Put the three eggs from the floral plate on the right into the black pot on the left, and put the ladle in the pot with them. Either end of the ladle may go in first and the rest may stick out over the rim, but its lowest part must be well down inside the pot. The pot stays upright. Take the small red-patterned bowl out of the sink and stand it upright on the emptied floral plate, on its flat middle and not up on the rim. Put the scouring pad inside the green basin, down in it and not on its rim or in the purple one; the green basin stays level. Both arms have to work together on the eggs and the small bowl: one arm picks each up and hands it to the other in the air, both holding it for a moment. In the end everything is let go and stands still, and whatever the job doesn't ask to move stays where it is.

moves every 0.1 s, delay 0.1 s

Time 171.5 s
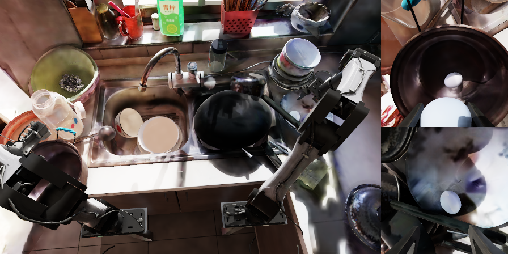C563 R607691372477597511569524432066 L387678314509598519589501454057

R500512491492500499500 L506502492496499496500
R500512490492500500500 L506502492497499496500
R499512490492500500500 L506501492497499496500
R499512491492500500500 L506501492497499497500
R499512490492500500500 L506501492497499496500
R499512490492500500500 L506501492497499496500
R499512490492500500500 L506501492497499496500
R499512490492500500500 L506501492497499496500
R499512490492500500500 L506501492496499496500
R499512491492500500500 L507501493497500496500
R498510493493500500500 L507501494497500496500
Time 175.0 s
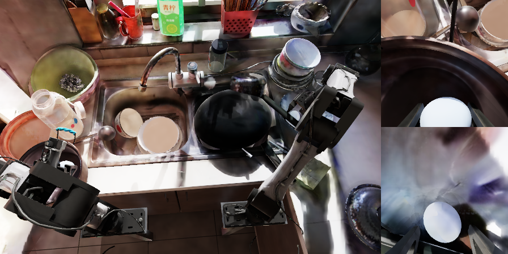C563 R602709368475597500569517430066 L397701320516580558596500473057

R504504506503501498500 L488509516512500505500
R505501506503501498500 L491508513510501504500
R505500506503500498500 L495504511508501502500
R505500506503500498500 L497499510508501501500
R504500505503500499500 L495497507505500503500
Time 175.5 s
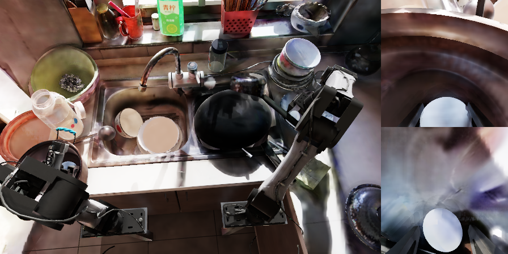C563 R603710369476597501569518430066 L394706322513578562596505474057

R504500505503500499500 L493499504503500505500
R504500505 L495500503502500504500
R504500505 L496499502502500503500
R504500504 L497499502
R504500504 L498499502
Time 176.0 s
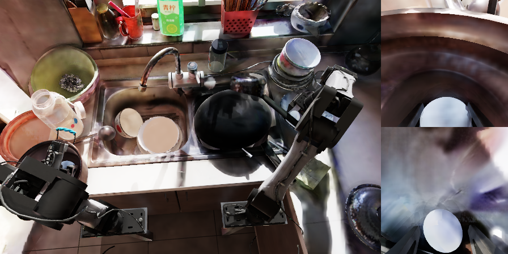C563 R603710369476597501569518430066 L393706322511578562596507474057

R504500504 L498499502
R504500504 L499499502
R504500504 L499499502
R503500504 L499498502
R503500502 L498498502
R502500501 L499498502
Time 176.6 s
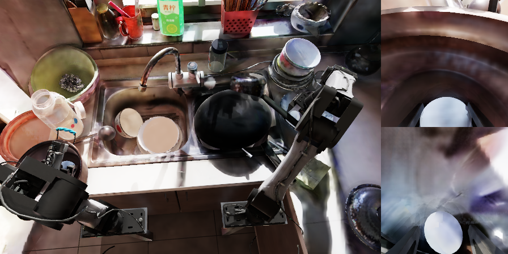C563 R603710370477597503569518430066 L393707322510578562596508474057

L498498502
L499498502
L499498502
R501500500500500500494 L499498502501500501514
R500500500500500500494 L499498502501500501514
R500500501500500500489 L499498502501500501509
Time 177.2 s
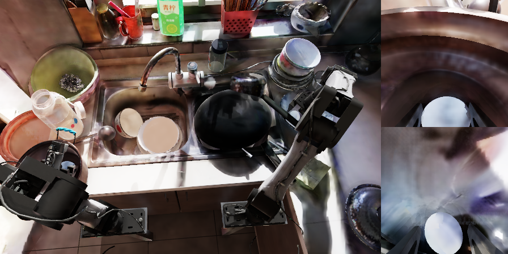C563 R603710370478597503569518430061 L393707322510577562596508474070

R500500500500500500489 L499498502
R500500500500500500489 L499498502
R501500500500500500489 L499498502
R501500500500500500489 L499498501
R500500500500500500489
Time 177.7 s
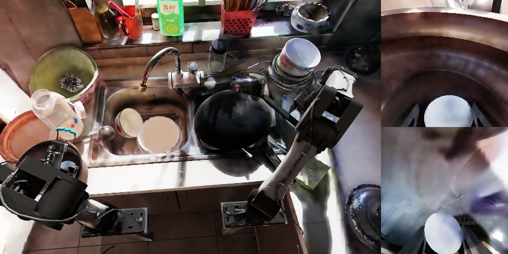C563 R603710370478597503569518430047 L393707322510577563596508475070

R500500500500500500494
R500500500500500500494
R503485503499498501494 L502474505504502500500
R505471507499496502504 L504450508508504500500
R502457513502495504500 L501437505504502501500
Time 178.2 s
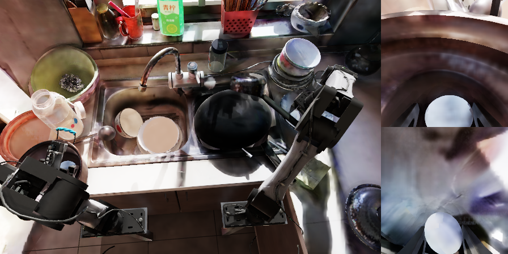C563 R605708372478597503570518431047 L392703322509577563596510475070

R493451514504495507500 L501436499500500499500
R478459498504494508500 L520439495498505493500
R468469486505493508500 L537441492497510488500
R449466473508490511500 L560448491499520485500
R439447472516488511500 L578454493501528483500
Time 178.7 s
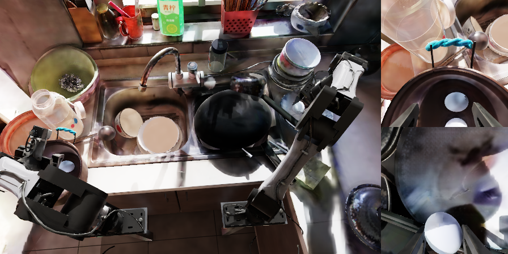C563 R601700370471596503572524435047 L393677323510576564594514469070

R433435478522487512500 L593462494503534480500
R428436481524486513500 L599464496505536479500
R423448482520485515500 L598465498507536479506
R419458480516485517500 L597466499508534480506
R416465479511485519500 L595470501509533480505
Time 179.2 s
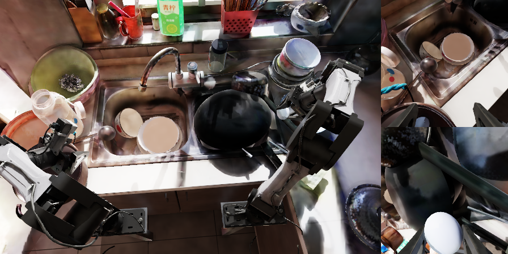C563 R576683359457589515576545453047 L425668324550569553573501431076

R414467477508486521500 L592473501509530479500
R412471476505486522500 L590480501507528478500
R412474474503487522500 L588484503505526477500
R412477474501488522500 L583485508506524478500
R413478474499490523500 L578484512506523479500
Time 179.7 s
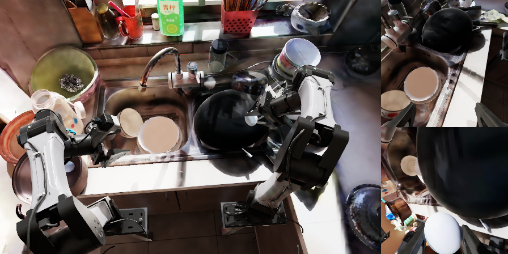C563 R544679349437577505573561470047 L461663326580552528534498406077

R415478477498491523500 L569487515506518481500
R416479480498492523500 L563490517505513484500
R418478482498492523500 L553496516503507488500
R418478483498493523500 L548497516503502491500
R431477487499495521500 L530492515504499493500
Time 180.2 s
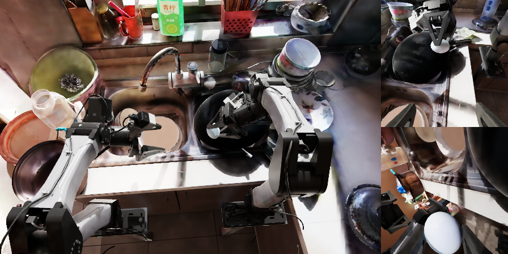C563 R512678337424563485564572476047 L485665328591539511513496401077

R442477491500497520500 L515490514505497495500
R464477498501500516500 L505488513505497497500
R479477502502501512500 L502492507504498498500
R489478503503502510500 L501495504503499499500
R492479500503501509500 L501497503
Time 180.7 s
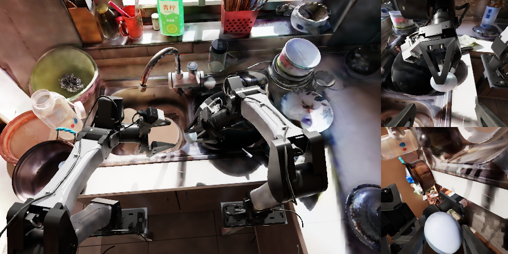C563 R499677334418554481558578474047 L489664331593536513515497401077

R493480498504500508500 L501497502
R494481497503499508500 L501498502
R494481496503499507500 L501498502
R494481496503499507500 L501498501
R494482496503499507500 L500498501
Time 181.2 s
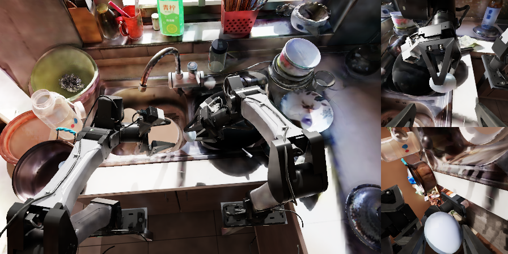C563 R499677335418554482557578474047 L489663331593535513515497401077

R494482496503499507500 L500498501
R494482496503499507500 L500498501
R494482496503499507500 L501498501
R494482496503499507500 L501498501
R495484497503499506500 L501498501
R496489498502499505500 L500498501
R497494499 L500498501
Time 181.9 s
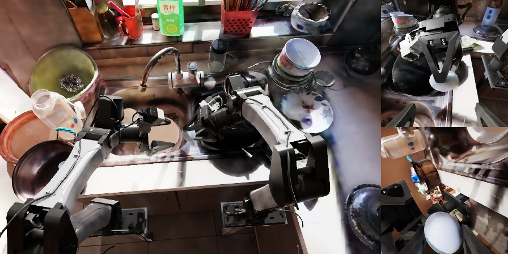C563 R498673334415550482553581476047 L489663331593535513515497401077

R498497499 L500498501
R499498499 L501498501
R499499499 L501498501
hold
hold
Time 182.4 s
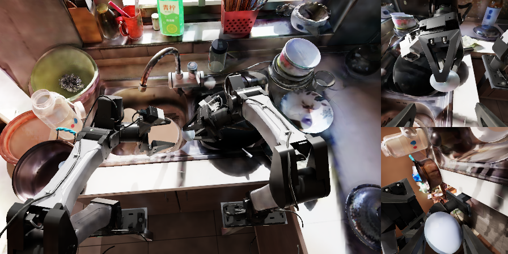C563 R498673334415549482552582475047 L489663331593535513515498401077

hold
hold
hold
hold
hold
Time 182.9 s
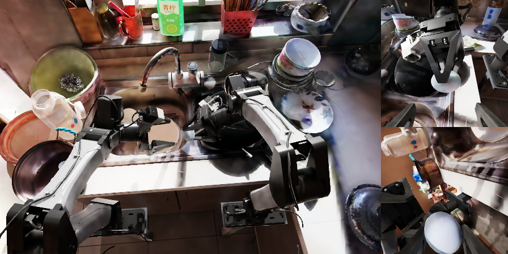C563 R498672334415549482552582475047 L489663332593535514515499401077

L509508501499500501500
L518515503498499501500
L524516504
L526513508
L524510512
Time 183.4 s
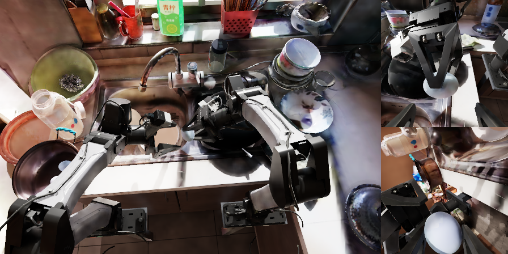C563 R498673334414549482552582475047 L495667331592536512514498401077

L524508512
L522508511
L520508510
L513506509
L508504508
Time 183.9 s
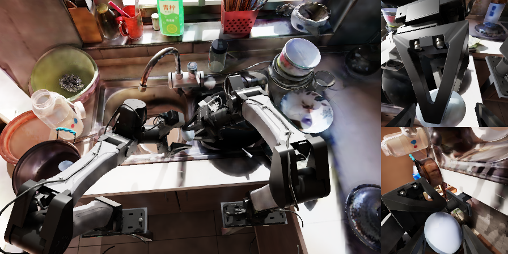C563 R498673334414549482552582475047 L502670333592536513515497401077

L504498506501499500500
L503495503502500500500
L502496502
L502496502
L503496502
L502496502
L502496502
L502496502
L503496502
L503496502
L502496502
L502496502
L502496502
L502496502
L502496502
L502496502501500500494
L502496501501501500494
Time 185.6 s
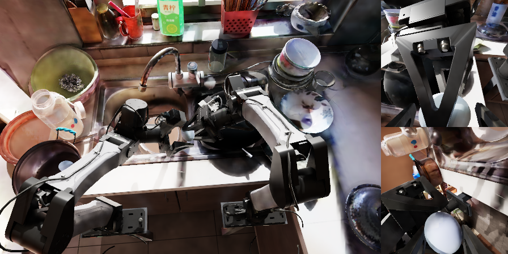C563 R498672334414549482552582476047 L503669334592536514516499401075

L502497501501500500489
L501499500500500500489
L501499500500500500489
L501499500500500500489
L501499500500500500489
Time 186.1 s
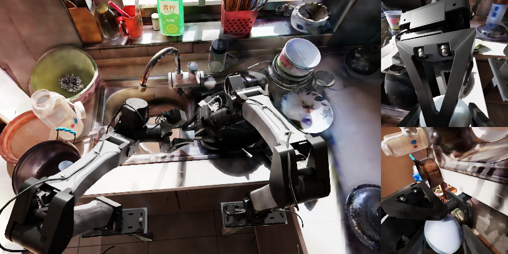C563 R498672334414549482552582476047 L503669334592536514516499401056

L501499501500500500489
L501499501500500500494
L501499500500500500494
L501499500500500500494
L501499500500500500504
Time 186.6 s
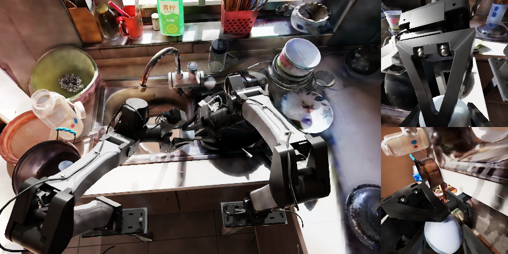C563 R498672334414549482552582476047 L503669334592536514516499401056

L501499501
L501499501
R500500500500500500522
R500500500500500500522
R500500500500500500514
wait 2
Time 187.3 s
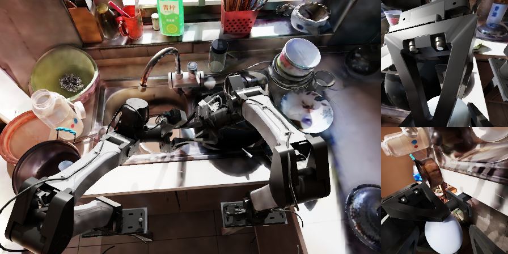C563 R498672334414548482551582476068 L503669334592536515516499401056

hold
R512494502500500499494 L486500498
R523488503500500499494 L473501496
R532483503504498492489 L451502491499499503500
R536483503507496485489 L435501485498498504500
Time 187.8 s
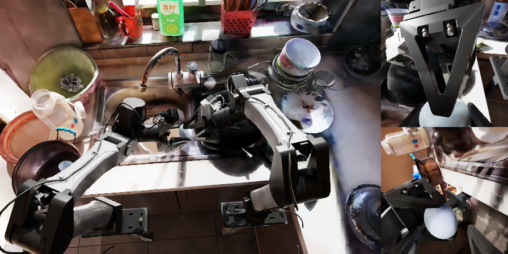C563 R502669335414549484551583479059 L497669335591538518520500402056

R529493497509493476489 L429504478495496509500
R524504492510493470494 L429507472493495512500
R521510490511493466500 L430511467490494515500
R518508491514493464500 L431514464487493516500
R518506496516494463500 L432515463486491517500
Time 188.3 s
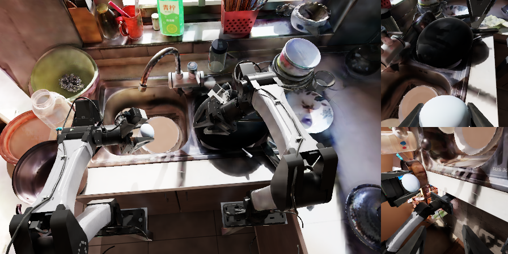C563 R508666334432572488573569499049 L465669334577554534538504408056

R519507499516496462500 L433517463484490518500
R521508502517498462500 L434516462482489517500
R522508504517499462500 L435513463481488516500
R522505507516501466500 L436508464480487515500
R522502510515503471500 L437506464479485514500
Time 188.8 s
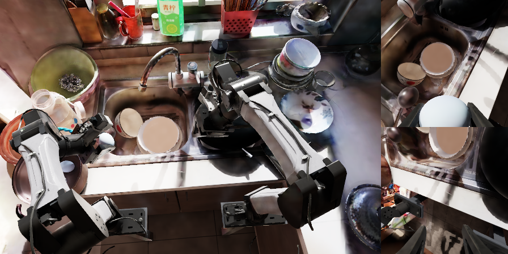C563 R508669330463593499590536522049 L433673328550576541559505419056

R521500512512505479500 L438501464477483512500
R519498512509506485500 L439499464476481511500
R516496511506506490500 L440496464475479509500
R513496509505505492500 L441495463475476508500
R511496508504504493500 L446501464476476506500
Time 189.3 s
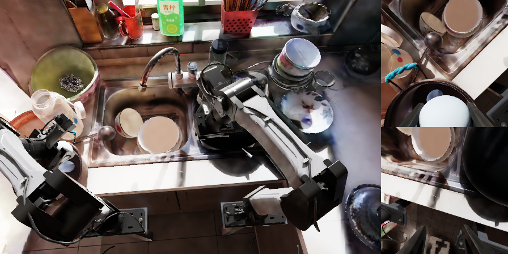C563 R511670331475597506594523523049 L403670321520592533578506437056

R511495508504504493500 L452508466477477504500
R510495507504504494500 L468524472482483500500
R510495507504503494500 L479535478487489497500
R509495507504503494500 L491529484492493497500
R509495507504503494500 L498522488494496496500
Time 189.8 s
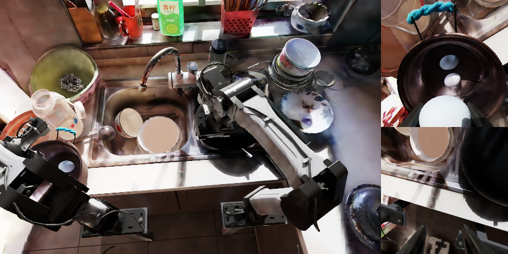C563 R511670331475597506595523523049 L388675314509598520588502452056

R509495507504503494500 L502514490496497496500
R510495508504503494500 L504512491496497495500
R510495508504504494500 L505512491496497495500
R509496507503503495500 L506512490496497495500
R508497505503503496500 L506511490497497495500
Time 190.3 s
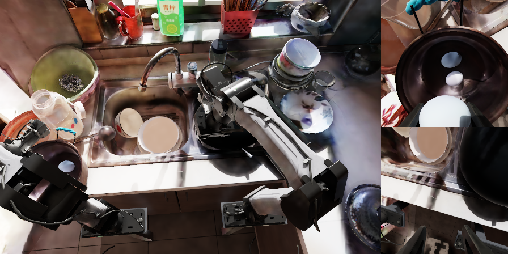C563 R512669332476597508595521523049 L386676314507598519588503452056

R507497505502503496500 L506511490497497494500
R507497505502503496500 L507511490497497494500
R507497505503503496500 L507511490496497494500
R507497506503503496500 L507511491496497494500
R507497506503502496500 L507511491497497494500
R507497506503502496500 L507511491497498494500
R507497506503502496500 L507511491497498494500
R507497506503502496500 L507511491497498494500
R507497506503502496500 L507511491497498494500
R507497506503502496500 L507511491496498494500
R506498505502502497500 L507510492497498494500
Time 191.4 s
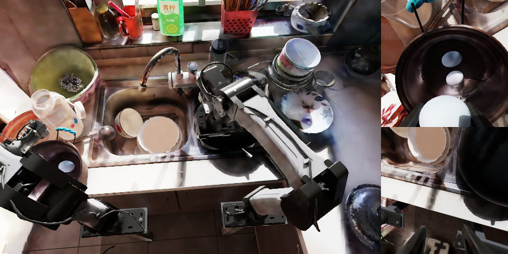C563 R512669333478597509595520522049 L386677313508598518588501453056

R505499503501502497500 L507507494497499496500
R503500501 L506505494498499497500
R502500501 L506505494498499497500
L506504495498499497500
L505503495498499497500
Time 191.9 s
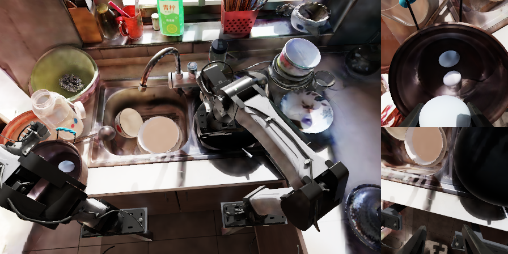C563 R513668333480597511596518522049 L387678313510598518588500453056

L505503495498499497500
L505503495498499497500
L505503495498499497500
L505503495498499497500
L505503495498499497500
L505503496499499497500
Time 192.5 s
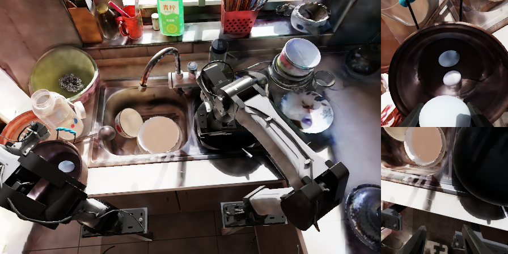C563 R514668333480597511596517521049 L387678313510598518589499454056

L505502497
L504501498
L504500498
L504500498
L504500499
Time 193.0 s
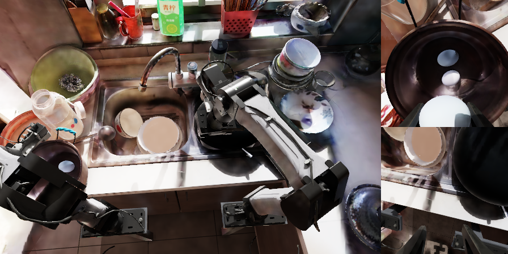C563 R514668333480597511596517521049 L387678312510598517589499454056

L504500499
L504500499
L504500499
L504500499
L504500499
L504500499
L503500499
L502500500
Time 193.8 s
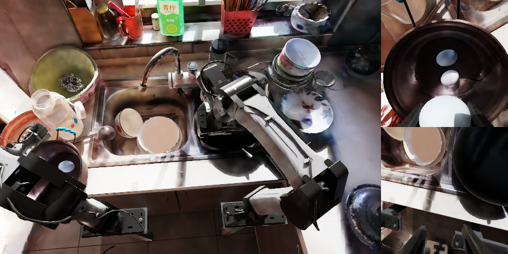C563 R514668333480598511596517521049 L387678312511598517589498454056

hold
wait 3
L502498506505494501500
L503496511511487503500
L497500514515479506500
L486499518519473512500
